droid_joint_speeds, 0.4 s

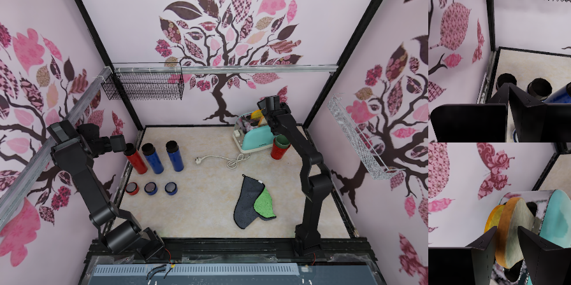R joints 14 116 113 -33 23 68, 566 -236 272, 81 -20 -55, -57 -49 -66, 24. L joints 39 81 97 -58 24 19, 329 482 352, 78 11 -62, 15 -99 1, 0. Camera -113 51 881, 63 0 -77, -1 -100 -1

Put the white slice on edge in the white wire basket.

[0.00, -0.02, -0.03, -0.05, 0.00, 0.12, 0.73, 0.00, 0.00, 0.00, 0.00, 0.00, 0.00, 1.00]
